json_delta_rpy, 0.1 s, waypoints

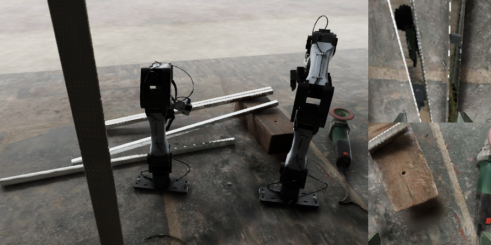R 272 -278 306, 47 -2 -88, -1 -100 2, 92. L 227 258 125, -1 -2 -100, -93 -37 2, 49. Camera -855 15 836, 84 13 -53, 15 -99 0

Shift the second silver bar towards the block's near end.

{"right": {"position": {"x": 0.0, "y": 0.0, "z": 0.1}}, "left": {"position": {"x": 25.8, "y": -29.1, "z": 8.1}, "rotation": {"roll": 0.4, "pitch": -1.0, "yaw": 4.8}, "grip": 0.54}}
